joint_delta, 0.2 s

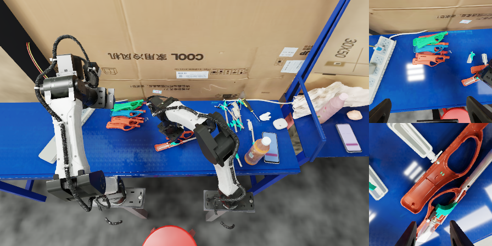R joints 44 115 85 -61 1 84, 266 24 49, -1 -3 -100, -64 -77 3, 40. L joints 13 78 99 -84 7 11, 278 272 312, 47 -2 -88, 0 -100 2, 94. Camera -155 -32 951, 48 0 -88, 3 -100 2

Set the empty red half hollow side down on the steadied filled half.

R473476498516441129501 L500500500500500500501
